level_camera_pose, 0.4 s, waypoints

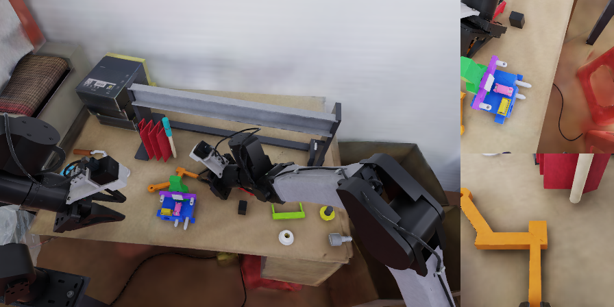R -75 652 390, -78 54 30, 37 2 93, 8. L -204 475 220, 67 73 11, 16 -1 -99, 33. Camera 673, 0 81 58, 100 0 0
R481663348422554530537502593008 L449619305567573511516499401033

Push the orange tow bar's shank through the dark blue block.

R486632341421553531537501593000 L449619305567573511517500401033
